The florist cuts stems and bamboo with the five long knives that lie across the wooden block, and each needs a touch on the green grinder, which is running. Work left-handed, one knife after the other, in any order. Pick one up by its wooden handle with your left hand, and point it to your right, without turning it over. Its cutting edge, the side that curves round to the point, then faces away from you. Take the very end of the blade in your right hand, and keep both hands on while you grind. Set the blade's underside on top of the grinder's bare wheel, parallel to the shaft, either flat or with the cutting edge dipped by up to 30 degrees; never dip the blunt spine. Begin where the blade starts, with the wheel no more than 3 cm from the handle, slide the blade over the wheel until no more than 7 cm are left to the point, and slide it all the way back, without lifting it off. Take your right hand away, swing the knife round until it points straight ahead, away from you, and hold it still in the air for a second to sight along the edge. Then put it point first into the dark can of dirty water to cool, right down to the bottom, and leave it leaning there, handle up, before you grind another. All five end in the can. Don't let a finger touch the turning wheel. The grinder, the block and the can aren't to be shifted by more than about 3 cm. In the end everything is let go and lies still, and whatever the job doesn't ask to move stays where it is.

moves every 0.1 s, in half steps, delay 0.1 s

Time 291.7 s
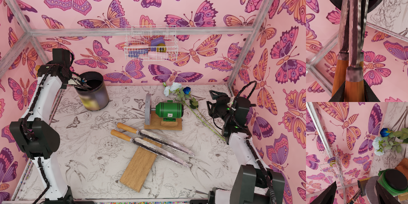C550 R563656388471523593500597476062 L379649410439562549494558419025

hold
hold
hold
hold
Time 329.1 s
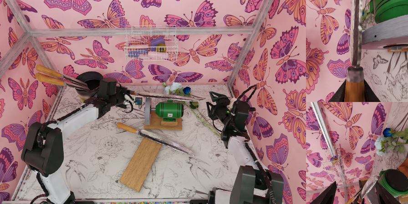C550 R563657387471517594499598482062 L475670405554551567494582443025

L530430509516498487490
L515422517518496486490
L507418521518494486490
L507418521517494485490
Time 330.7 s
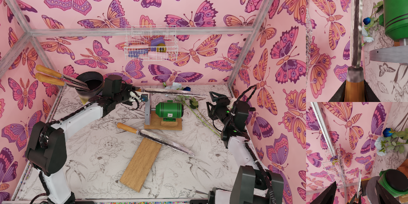C550 R563657387471517594499598482062 L481663406556545570498585447025

hold
hold
L500504500
L501504502
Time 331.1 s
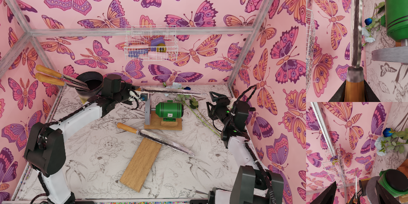C550 R563657387471517594499598482062 L481661406556544570498585447025

L501504502
L503504501
L502506499
L500506500
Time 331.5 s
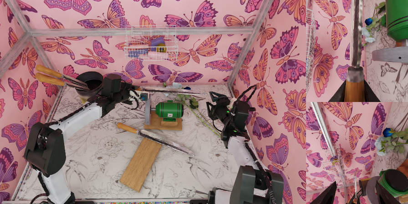C550 R563657387471517594499598482062 L481661406556544570499585448025

L500508500
L500506500
L500506500
L500506500
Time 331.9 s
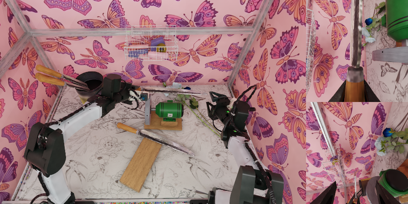C550 R563657387471517594499598482062 L481661406556544570499585448025

L500506500
L500506500
L500506500
L500506500
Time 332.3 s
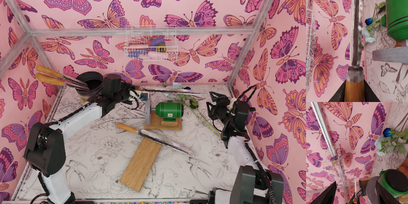C550 R563657387471517594499598482062 L481661406556544570499585448025

L500506500
L500506500
L500506500
L500506500
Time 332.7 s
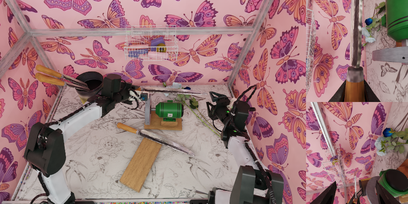C550 R563657387471517594499598482062 L481661406556544570499585448025

L500506500
L500506500
L502506499
L500506500
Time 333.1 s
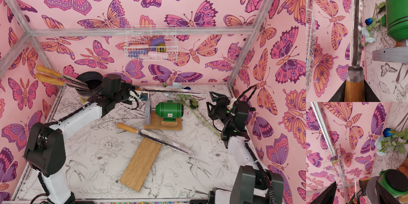C550 R563657387471517594499598482062 L481661406556544570499585448025

L500506500
L500506500
L500504500
L500506500
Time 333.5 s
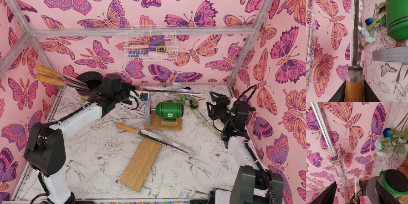C550 R563657387471517594499598482062 L481661406556544570499585448025

L500504500
L500504500
L500504500
L500504500
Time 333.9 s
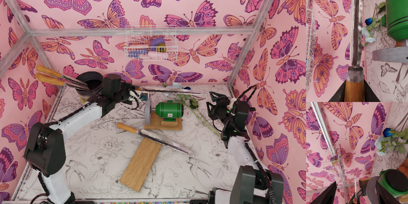C550 R563657387471517594499598482062 L481661406556544570499585448025

L502504499
L500504500
hold
L500504500
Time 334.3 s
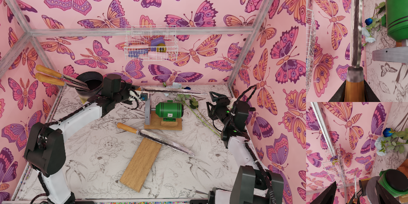C550 R563657387471517594499598482062 L481661406556544570499585448025

L502504499
L502504499
L500504500
L498504501
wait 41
R492498511
R486498521
R480500540502502499500
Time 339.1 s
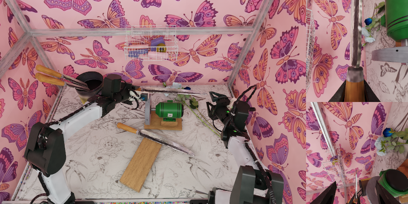C550 R563657387471517594499598482062 L481661406556544570498585447025

R476504558
R479506560
R487502554
R493496535504506500500
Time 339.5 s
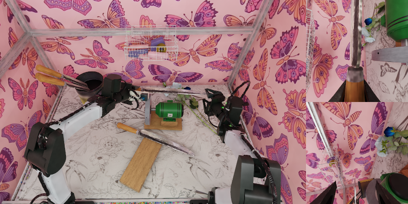C550 R560659394470519594500598481062 L481661406556544570498585447025

R495492521505504502500
R496492513
R497494511
R496498509501502502460
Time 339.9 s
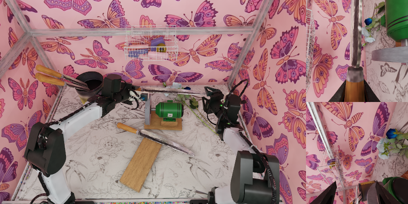C550 R560658396472517594500598482062 L481661406556544570498585447025

R496498509501502502460
R496498509501500502460
R497498506501500502477
R499498503500500500490
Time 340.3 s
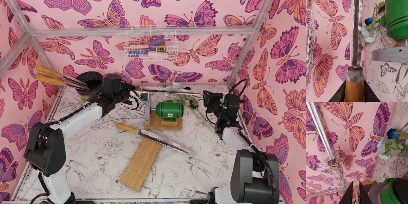C550 R559658397472517595499598482010 L481661406556544570498585447025

R500496500
hold
hold
R499510503 L502514499
